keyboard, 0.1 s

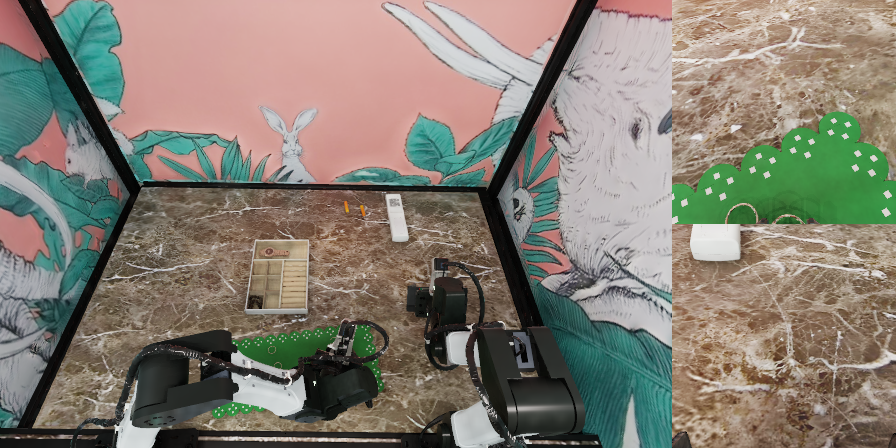R 257 827 464, 11 55 83, 99 -8 -8, 91. L 32 849 325, 22 53 82, 96 4 -29, 18. Camera 884, 1 78 63, 100 -2 0

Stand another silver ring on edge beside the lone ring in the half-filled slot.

L> a9 r6 w16 k5 j2 x4
